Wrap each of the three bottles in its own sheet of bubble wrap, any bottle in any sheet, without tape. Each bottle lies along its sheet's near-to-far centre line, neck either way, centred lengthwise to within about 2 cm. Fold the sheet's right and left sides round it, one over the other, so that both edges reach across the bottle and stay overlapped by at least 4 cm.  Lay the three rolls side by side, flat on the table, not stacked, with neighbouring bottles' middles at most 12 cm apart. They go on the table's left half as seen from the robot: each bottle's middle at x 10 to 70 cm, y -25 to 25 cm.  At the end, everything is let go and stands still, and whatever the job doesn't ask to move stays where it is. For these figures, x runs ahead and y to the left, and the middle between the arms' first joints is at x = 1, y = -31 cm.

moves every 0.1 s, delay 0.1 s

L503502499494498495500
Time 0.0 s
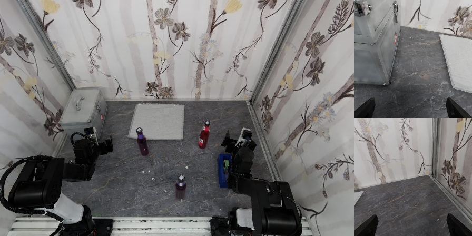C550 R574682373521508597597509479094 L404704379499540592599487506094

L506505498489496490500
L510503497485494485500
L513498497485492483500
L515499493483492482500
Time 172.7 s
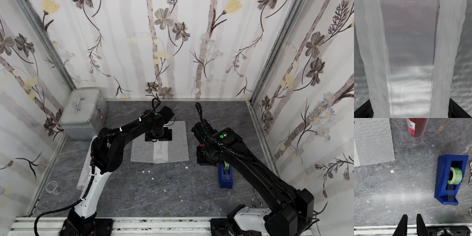C550 R532679336501597525600499498014 L478718386500598521600500504093

L502506499
L502506499
L502506499
L502506499
L502506498
L502506499
L501506499
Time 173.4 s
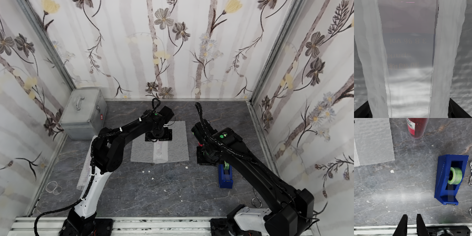C550 R532679336501597525600499498014 L478718387500598522600499504093

L500505499
L500505499
L500504499
L500504499
L500504499
L500504499
L500504499
L500504499
L500503499
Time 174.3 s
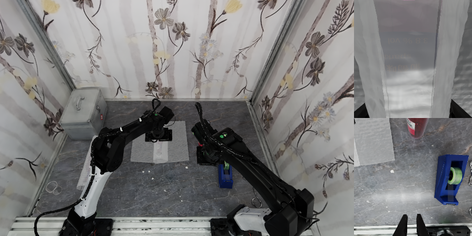C550 R532679336501597525600499498014 L478719386500598521600499504093

L500502500
L500503499
L501502499
L501502499
hold
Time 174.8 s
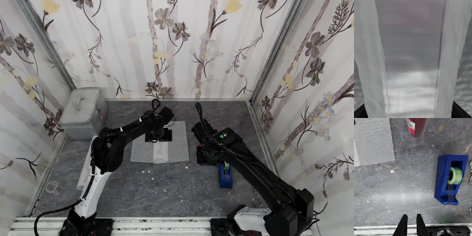C550 R532679336501597525600499498014 L478720386499598522600500504093

hold
L498499500501500502460
L495497501501501503460
L494497501501501503464
L495498499500501502483
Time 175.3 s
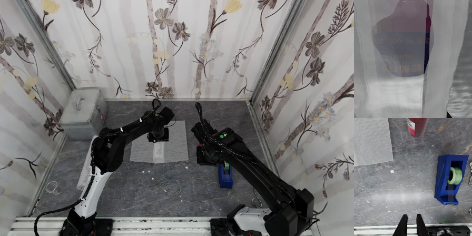C550 R532679336501597525600499498014 L478719387499597523600500504057

L497498499500501502483
L497498499500501502484
L496498499
L496497500
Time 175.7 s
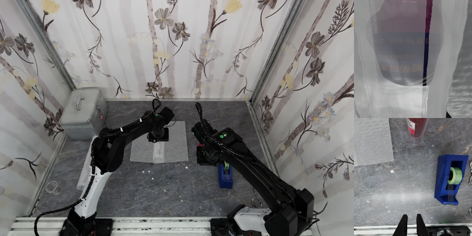C550 R532679336501597525600499498014 L478719387499597523600500504057

L496497500
L497498500
L497498500
L497497500
L497497500
L497498500
L496498500
L496498500
L497497500
L497498500
L497498500
L496497500
L496498500
L497498500
L497497500
L497497500
L497497500
L497498500
L497498500
L497477503503500500490
L497457506505500498490
L495440507507500496490
L496423509509500494490
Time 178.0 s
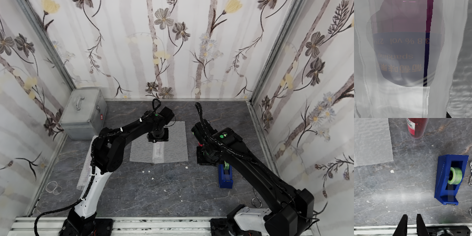C550 R532679336501597525600499498014 L477719386497598522600502504057

L498427511511500493490
L489427507512500492490
L478430500513500492490
L473435495512500492490
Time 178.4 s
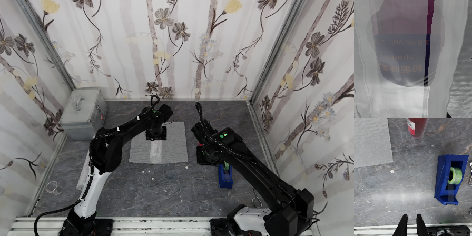C550 R532679336501597525600499498014 L474713384495598520600504504057

L469445494512500492490
L470454497513501491490
L473462498513502491490
L474465498513502492490
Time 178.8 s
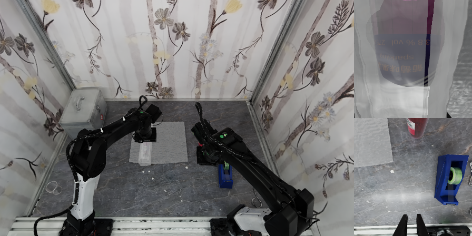C550 R532679336501597525600499498014 L461708376495598518600504505057

L475464500515502491490
L478463502516503491490
L476461501515503491490
L474462501515503492490
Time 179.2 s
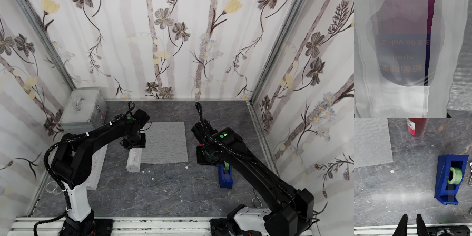C550 R532679336501597525600499498014 L448708368496598518600504505057

L476464501515503492490
L474467499514503493490
L474469498514503494490
L476470500514503494490
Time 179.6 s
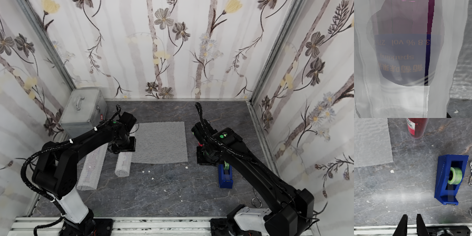C550 R532679336501597525600499498014 L436707362497598519600502504057

L474475499513503495490
L473479500513503495490
L472483499513504495490
L478494502513504496490
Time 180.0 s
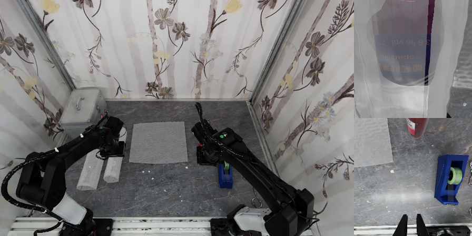C550 R532679336501597525600499498014 L425708355497598518600502505057

L485504507513504496490
L492510513514504496490
L499501519515504495490
L503498525515503495490
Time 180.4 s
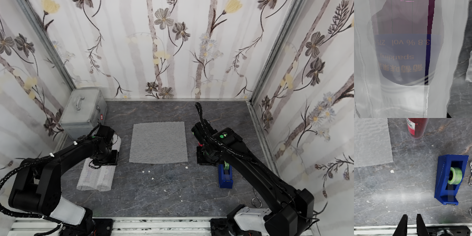C550 R532679336501597525600499498014 L419716350497599516600503504057

L506498527515503495490
L506499524513502496490
L505500520509501496490
L504501515506501497490
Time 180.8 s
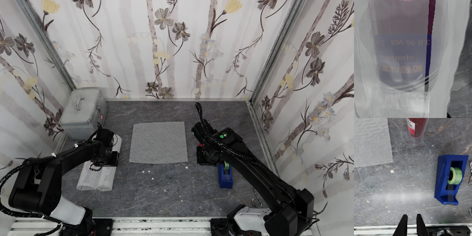C550 R532679336501597525600499498014 L419719352498597522600501502056

L503500510504501497490
L503499506503501497490
L502499502502501497490
L502500499501501498490
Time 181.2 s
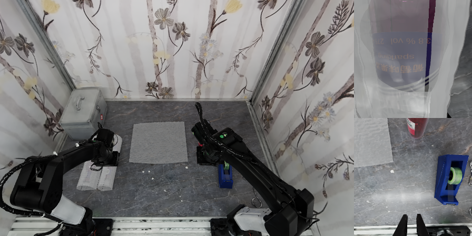C550 R532679336501597525600499498014 L419720353498597522600501502056

L502501497500501498490
L501502494499501498490
L501502493
L501502493
L501502493
L501502493
L501502493
L501502493
L501502493
L501502493
L501502493
R499502503498493495540 L501500493498501498514
R498504505496487491540 L501498492499501498511
R497506508495481487540 L501490492499501498509
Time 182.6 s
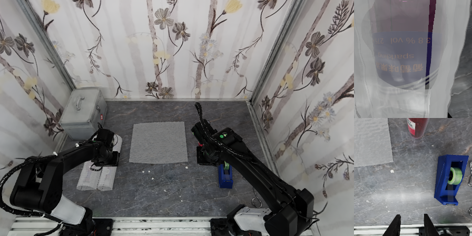C550 R532680337502597524600498501053 L419721352498598522600501502067

R498507509494478484540 L501481495
R498506508494477483532 L502465499501501497500
R499504508495478483513 L502450504503501497500
R501503506496482486500 L503452506504501497500
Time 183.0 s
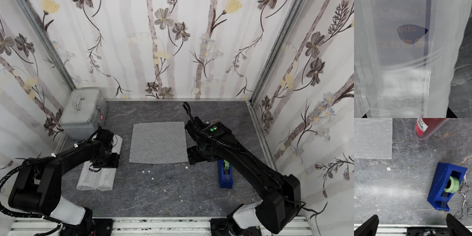C550 R530682340511597519597485521094 L419716350497598519600502502067

R502503506495482486500 L502451502503501497500
R502504506495482486500 L501453496
R501504506495484487500 L501458495
R500505506494482486500 L501456496
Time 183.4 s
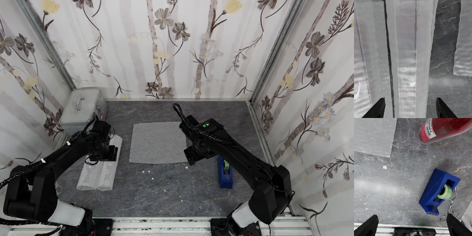C550 R530683342517597519591477534094 L419705352497598521600502502067

R500504506494480484500 L501457495
R499505507493477482500 L501466495
R500506507492476481500 L501476495501500497500
R500506507491476481500 L501485494501500497500
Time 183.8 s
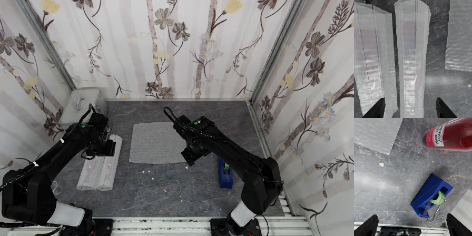C550 R528685345527595518578468554094 L419695353497598521600503502067

R500505507491476481500 L501488496501500497500
R500505506491476480500 L502487499503500497500
R500505506491476480500 L502487501504500496500
R501504506491476480500 L502487502504500496500
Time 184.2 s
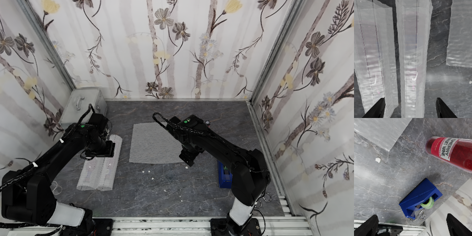C550 R526686348537591519558461571094 L418695351497598518600503502067

R501504507491476480500 L503487502504500496500
R501503508491476479500 L503487502504501496500
R501503509491476479500 L503487502504501496500
R501502511490475479500 L503487502504501496500
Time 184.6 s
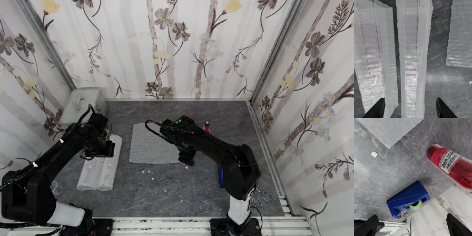C550 R525688350545586522538459583094 L418695351497598518600503502067

R502501512490475479500 L503487503504500497500
R502501513490476478500 L503487503504500497500
R502501513490476478500 L502487503504500497500
R502502513489476477500 L502489502504500497500
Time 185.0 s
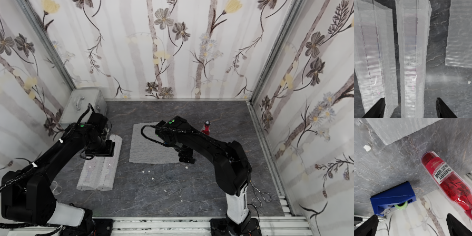C550 R524689355554579528510461592094 L418695351497598519600502502067

R502501514489476477500 L502489501504500497500
R501501515489476476500 L502489501504500497500
R501501515489476476500 L502490501503500498500
R501502515489476475500 L502491501503500498500
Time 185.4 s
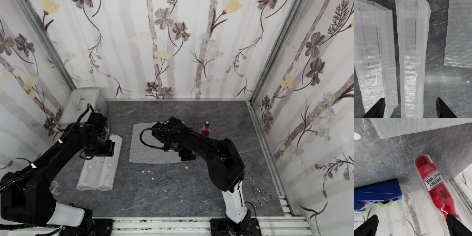C550 R523689360561572534484469594094 L418694351498598520600502502067

R500502516489477475500 L502492501503500498500
R499503518489477476500 L502492502503500498500
R498504520489478476500 L502492501503500498500
R501506517490482479500 L502492501502500498500
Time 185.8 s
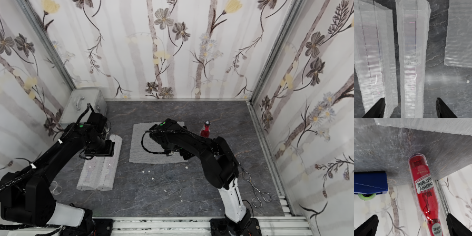C550 R523690365566563541461483590094 L418694351498598520600502502067

R503508514492486482500 L502492501502500498500
R505509511494490486500 L502492501502500498500
R506509508495492488500 L502492501503500498500
R508512506494493488500 L502492502503500498500
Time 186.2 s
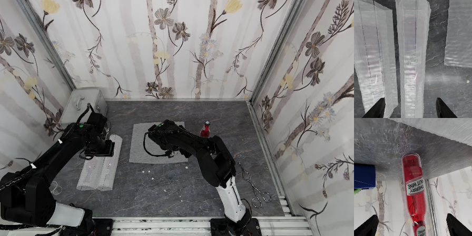C550 R522691369566559546450489586094 L418694351498598520600502502067

R510514505494494488500 L502492502503500498500
R510514505494495488500 L502493501502500498500
R509513504494496489500 L502493501502500498500
R507511502495497490500 L502493501502500498500
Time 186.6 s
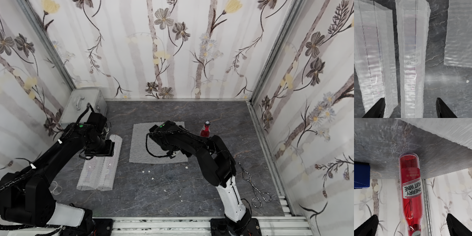C550 R523693371567557548446493584094 L418694351498598520600502502067

R507509499495498491500 L501493501503500498500
R507508498496498492500 L501493502503500498500
R507508498496498492500 L501494501
R507508497496498492500 L501496501
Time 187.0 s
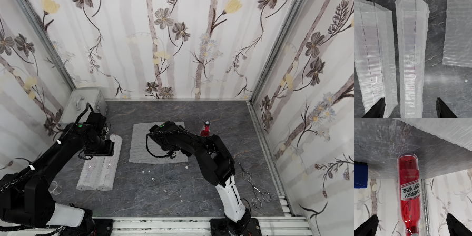C550 R523694371567557548445494583094 L419693351499598520600501502067

R507506497496499493500 L501496501
R507506497496499493500 L501496501
R507506497496499493500 L501496501
R507506497496499493500 L501496501
R507506497496499493500 L501496501
R507506497496499493500 L501497501
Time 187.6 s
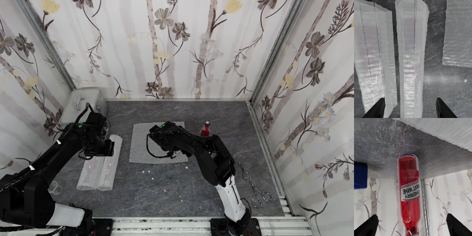C550 R523694371567556548445494583094 L419693351499598521600501502067

R507506497496499493500 L500497501
R506505497496499494500
R504502498497499496500
R503499499498500497500
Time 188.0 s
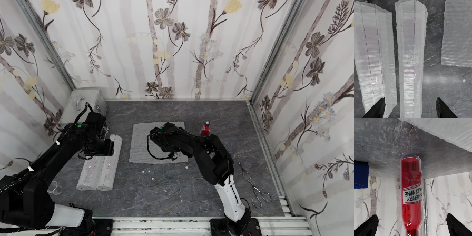C550 R524696371569555548444498583094 L419692351500598522600500502067

R502499499
R502499499
R501499499
R501497500
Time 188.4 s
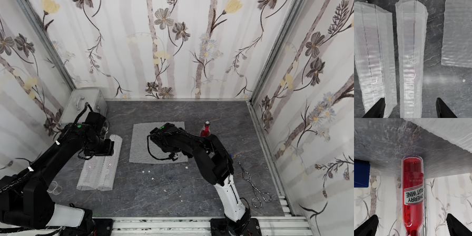C550 R524696371570554547444500583094 L419692351500598522600500502067

R501497500
R501497500
R501497500
R501497500
R501497500
R500498500
R499498501
R499498501
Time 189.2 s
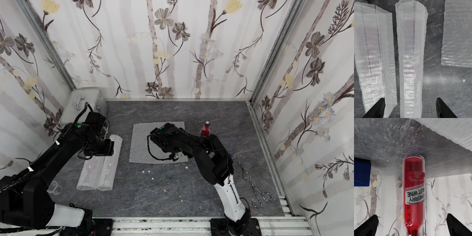C550 R525696370570554546444502583094 L419692351500598522600500502067

R499498501
hold
R499499501
R509502508
R520504516
R527506520
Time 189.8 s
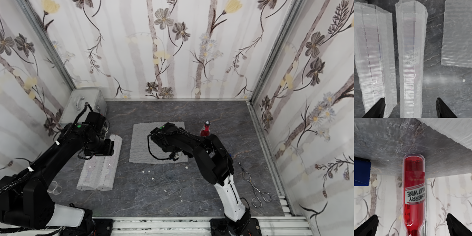C550 R527697372571553546445503583094 L419692351500598522600500502067

R525503520
R516497519504497504500
R505491515505496505500
R502489513505496504500
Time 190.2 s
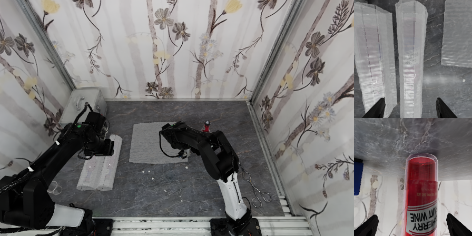C550 R537701376573553542447506585094 L419692351500598522600500502067

R502490512505497504500
R505492510504498503500
R506492509504499503500
R506491509504499503500
